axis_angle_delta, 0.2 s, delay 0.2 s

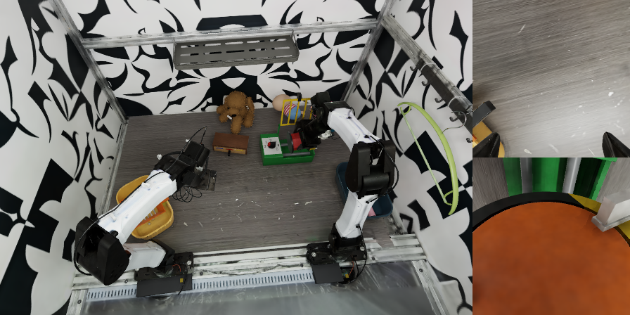R 411 -231 148, 25 33 -91, -95 -10 -29, 62. L 250 163 171, 40 -9 -91, -22 -98 0, 85. Camera -181 50 940, 56 -3 -83, -8 -100 -2

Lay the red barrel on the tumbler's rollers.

right position: 0.7 0.2 0.6; rotation: 0.81 0.46 -0.37 7.9; gripper: 2.1
left position: 0.0 0.0 0.0; gripper: 8.6
